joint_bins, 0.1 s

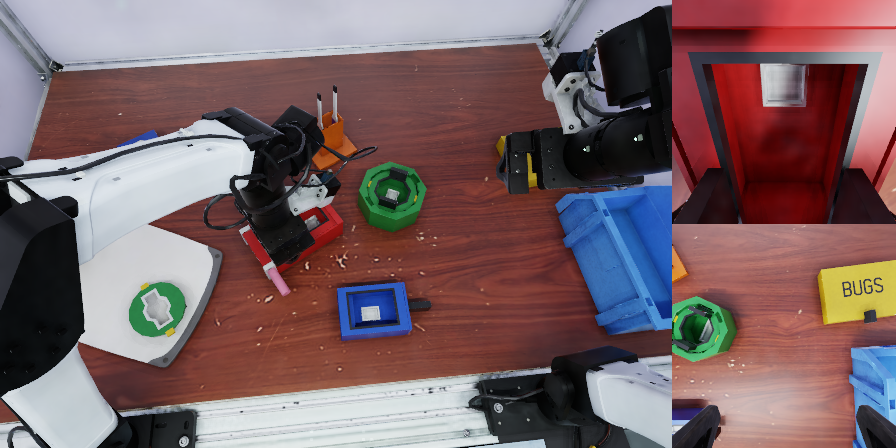R joints 5 66 67 -64 3 6, 271 -282 204, 45 0 -89, -1 -100 0, 95. L joints -39 112 80 -58 0 21, 279 78 38, 0 0 -100, -87 -50 0, 84. Camera 10 11 617, 44 -5 -90, -9 -100 0

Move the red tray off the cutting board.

128 128 128 128 128 128 253 128 128 128 128 128 128 197
